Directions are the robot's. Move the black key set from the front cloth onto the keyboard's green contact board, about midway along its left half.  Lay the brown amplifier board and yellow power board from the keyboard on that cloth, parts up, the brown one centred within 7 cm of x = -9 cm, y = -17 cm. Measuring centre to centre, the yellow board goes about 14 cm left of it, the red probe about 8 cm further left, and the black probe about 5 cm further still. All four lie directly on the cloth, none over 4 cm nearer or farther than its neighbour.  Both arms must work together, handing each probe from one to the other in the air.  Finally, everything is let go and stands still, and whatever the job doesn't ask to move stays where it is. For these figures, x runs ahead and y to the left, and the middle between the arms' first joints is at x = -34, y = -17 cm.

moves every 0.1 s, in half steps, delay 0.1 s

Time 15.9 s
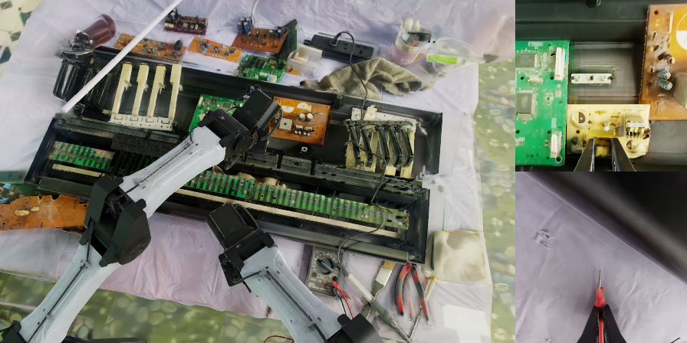C566 R496706284495599512593500536006 L497702362508586550598502480018

R504492498 L502480502504500500490
R504484500 L505464506508500499490
R504458500 L505436508512500497490
R502434500498500502494 L507410511518500496490
R500414502499506514494 L507390507522500494490
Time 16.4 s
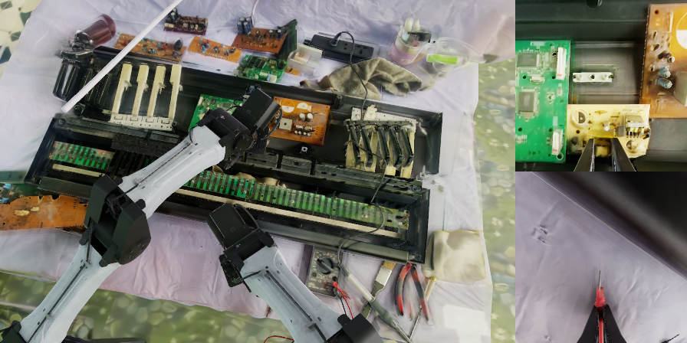C566 R496706283496599510593500536006 L496701362508586550598503480018

R501402506502512526494 L507370505526500494490
R505404508502522542494 L501346494529500491490
R503410508503530554494 L502338482533502491490
R500428502500534562494 L496350460531502491490
R494440501498534566494 L493362450531502489490
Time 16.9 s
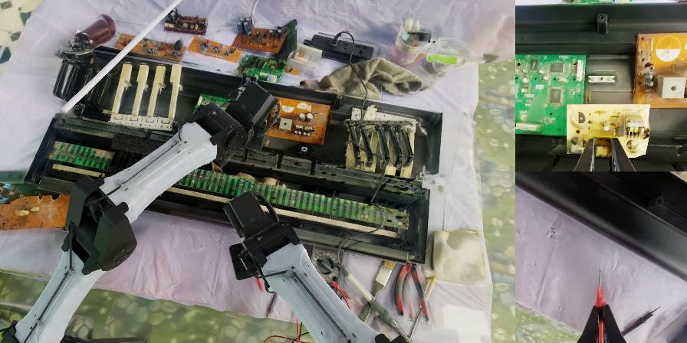C566 R501696283481598508596517522006 L494686358507582556598505480018

R487438507500534570494 L482390433527500489490
R481430516505534572494 L473408424523500490490
R480422520509534574494 L462424411519498488490
R480420522509534574494 L457430403519498486490
R480422522510528567494 L446436390517496486490
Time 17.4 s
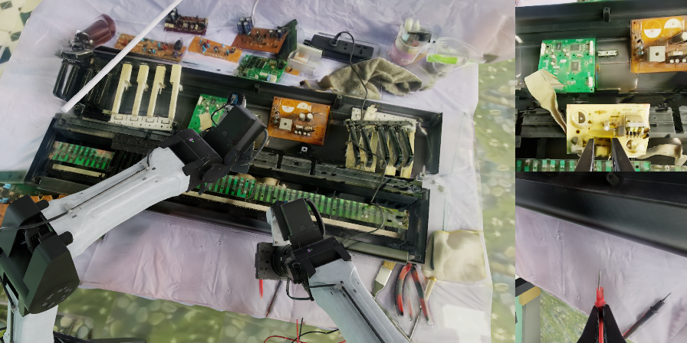C566 R504694282451586512586550495006 L485677338508581559597507478018

R480422522512524561494 L439442385517496484490
R478426522514516549494 L431452378517496484490
R480430522516510539494 L420464375515494485490
R482434522517504529494 L416476373513494487490
R486442517516502521494 L414484373511494487490
